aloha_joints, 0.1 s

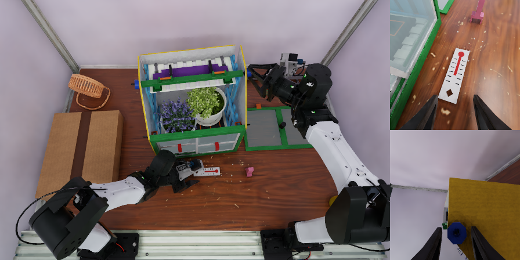R joints 1 92 70 12 -45 74, 461 -166 311, 66 74 -13, 3 -20 -98, 43. L joints -41 94 29 20 23 22, 226 17 23, 22 -73 -65, -95 -30 0, 53. Camera 9 11 875, 42 0 -91, -2 -100 -1
[-0.709, 1.635, 0.514, 0.345, 0.403, 0.379, 0.58, 0.025, 1.600, 1.213, 0.209, -0.794, 1.289, 0.47]

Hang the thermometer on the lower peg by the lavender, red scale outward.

[-0.718, 1.691, 0.551, 0.391, 0.371, 0.361, 0.59, 0.025, 1.600, 1.213, 0.209, -0.794, 1.289, 0.47]
